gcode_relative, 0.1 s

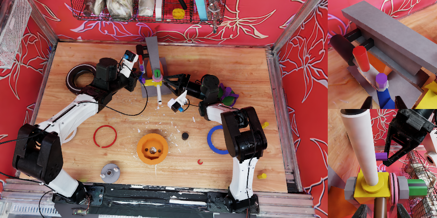R 452 -24 148, 30 95 0, 1 -1 100, 36. L 480 101 163, 71 -47 -52, -55 -84 1, 24. Camera 24 -38 890, 38 2 -93, 5 -100 -1

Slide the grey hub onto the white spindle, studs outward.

T2 G91 G1 X-0.9 Y-0.5 Z2.5 A-0.1 B0.5 C-0.1 S23.1
